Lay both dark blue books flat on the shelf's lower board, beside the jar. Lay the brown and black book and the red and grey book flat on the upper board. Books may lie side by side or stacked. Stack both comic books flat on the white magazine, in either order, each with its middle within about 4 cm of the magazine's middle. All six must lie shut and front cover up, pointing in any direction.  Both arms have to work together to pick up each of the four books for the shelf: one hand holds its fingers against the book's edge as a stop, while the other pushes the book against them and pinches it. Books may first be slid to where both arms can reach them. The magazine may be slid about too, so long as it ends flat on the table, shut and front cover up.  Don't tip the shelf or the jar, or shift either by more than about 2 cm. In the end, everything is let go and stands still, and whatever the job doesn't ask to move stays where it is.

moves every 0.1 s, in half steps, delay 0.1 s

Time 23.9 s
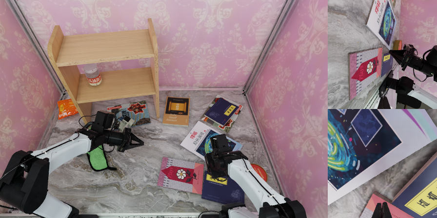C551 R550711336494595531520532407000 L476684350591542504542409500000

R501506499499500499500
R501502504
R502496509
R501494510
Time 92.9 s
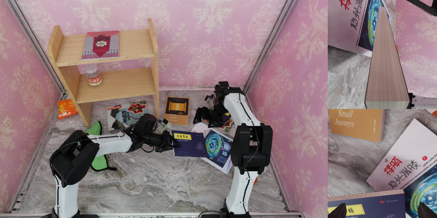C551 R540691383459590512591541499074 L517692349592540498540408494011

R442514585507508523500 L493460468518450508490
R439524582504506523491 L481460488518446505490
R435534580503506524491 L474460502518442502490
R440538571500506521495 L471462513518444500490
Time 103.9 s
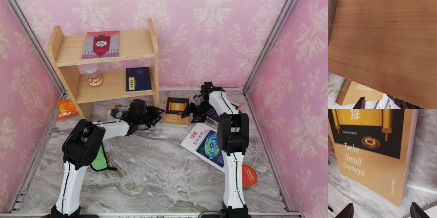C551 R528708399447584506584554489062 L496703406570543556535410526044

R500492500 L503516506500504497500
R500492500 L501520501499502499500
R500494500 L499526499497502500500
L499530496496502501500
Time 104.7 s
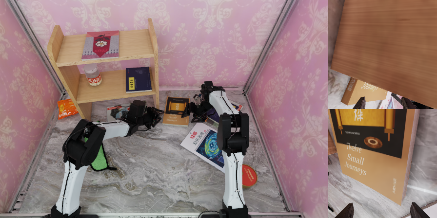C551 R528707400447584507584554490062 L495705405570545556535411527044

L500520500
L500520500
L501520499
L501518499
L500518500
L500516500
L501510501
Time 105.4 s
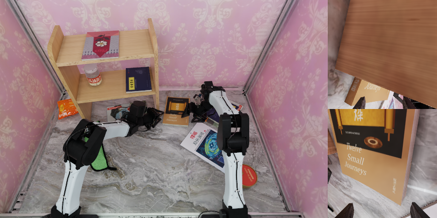C551 R528707400447584507584554490062 L495707405570546555536411529044

hold
L501494501
L501492501
L501492501
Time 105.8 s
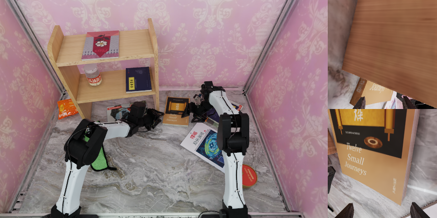C551 R528707400447584507584554490062 L495708405570546555536411530044

L500494503
L500494503
L500496503
hold
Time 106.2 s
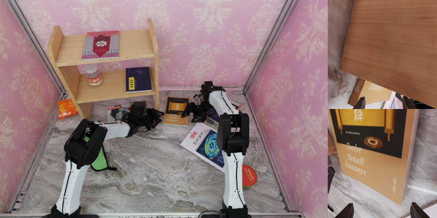C551 R528707400447584507584554490062 L495708405570546555535411529044

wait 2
R497506506504504502500 L502508509504504499500
R494512511507508505500 L509518516506508497500
R493528504503508503500 L508536512504506499500
R491536502500506503500 L508546503500504503500
R493536504497504503500 L513538494
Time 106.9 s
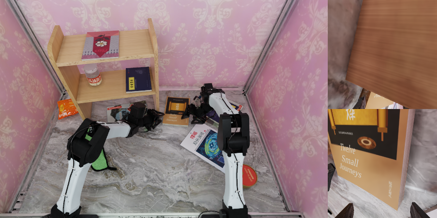C551 R528710399447584508584554489062 L495712406571545554535411529044

R494536503 L520530493
R496536501 L533530483500506500500
R496542498494502503500 L541532477497510497500
R496542496493502501500 L542532472494510500500
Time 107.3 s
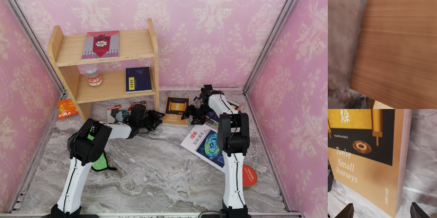C551 R528712400447584509583554489062 L497714407573542555533409525044

R496544496493502501500 L543532470493510501500
R495542494491502502500 L540532467491510502500
R496542493491502502500 L540530467491510502500
R489538494491500505500 L541528465490510501500
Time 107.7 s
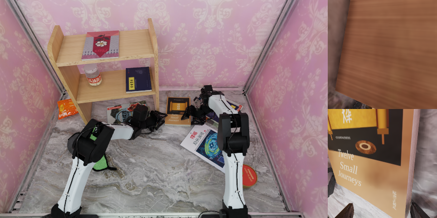C551 R528713400447584510583554489062 L500713407574540554532408524044

R483536493491500508500 L546526464490512501500
R478536493491498508500 L550526463490512501500
R472534493491498511500 L550524460490512501500
R461530492494496514500 L550526460490512504500
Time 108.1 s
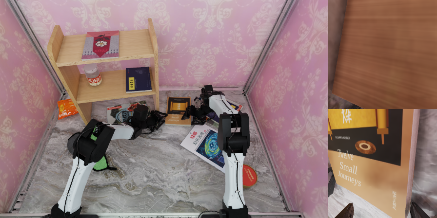C551 R528713400447584510583554489062 L500713407574540554532408524044

R451528493495494518500 L550526457490512504500
R444506497496492520500 L550526457490512504500
R438482500500490521500 L552528456490512504500
R440476503502492520500 L549528456489512502500
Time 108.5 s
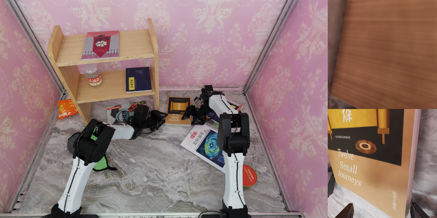C551 R528713400447584511583554489062 L500713407573540555532408524044

R443472503502492517500 L549528456489514502500
R445470504505492517500 L546528453487516504500
R444466507506492516500 L548530451487516504500
R442470504508494517500 L534540442484518506500
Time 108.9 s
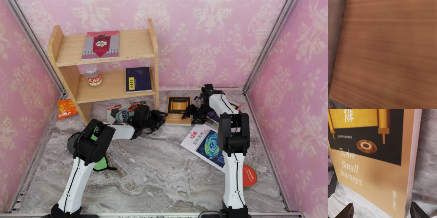C551 R529712401447584511584553489062 L501713408573541555532409525044

R440472503510496518500 L523548430480522507500
R435472497512500519500 L521548425480526507500
R432470494512502519500 L517548417480530507500
R428466489512504519500 L519548402477536507500
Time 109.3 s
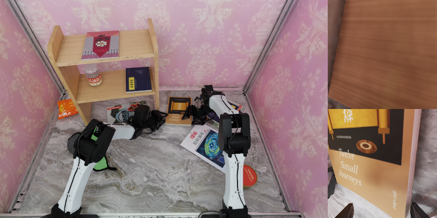C551 R528712400448585512584553487062 L501713407573540555532408524044

R426462489513506520500 L521546392474542504500
R423464489516506521500 L517548390473544506500
R421462490517508522500 L513546389473544506500
R418460493520508522500 L509546387474544507500
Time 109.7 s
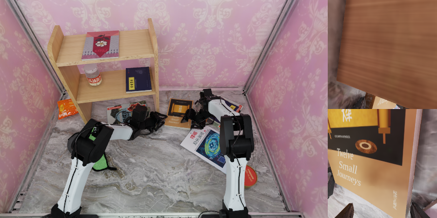C551 R527713394450585515583553481062 L499713404577540550534408521044

R417460494520510522500 L504546386474544507500
R415460496520510522500 L503546387473544506500
R414460497521512524500 L502544385473544506500
R414460497523514525500 L497544384473546506500
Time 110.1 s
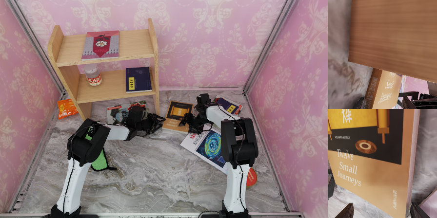C551 R523713388452585521581552473062 L496714399581541542537409518044

R412460496521514527500 L495542381471546504500
R410460495521516527500 L492542378471548504500
R408460497521518527500 L488540376470548503500
R404460495523522528500 L482536376470550503500
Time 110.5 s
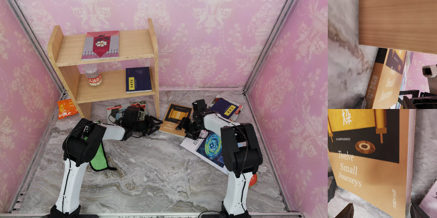C551 R518713381454584528577554465062 L492713394585541533539409513044

R401458495523524528500 L479534376470550503500
R395460497521522529500 L476528387472548501500
R391462499521520529500 L473520398473544500500
R392470517520512528500 L472522418474536502500
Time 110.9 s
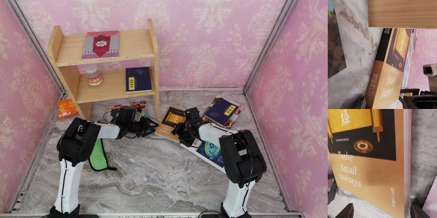C551 R511713375457583535571555456062 L486714389588542522541409508044

R391478531517504528500 L474522435474528502500
R415466534517500525500 L486524443474520504500
R435454532517496522500 L496528447476514506500
R460468515512498516500 L495528456480508507500
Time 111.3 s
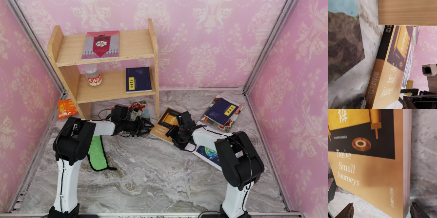C551 R505714373458583536569555453062 L482714389589543517543410507044

R477484502505498512500 L487530468483502508500
R492492488501500507500 L481530476485500508500
R505498476494500503500 L475528485488498508500
R517498465493500501500 L468518488487500506500
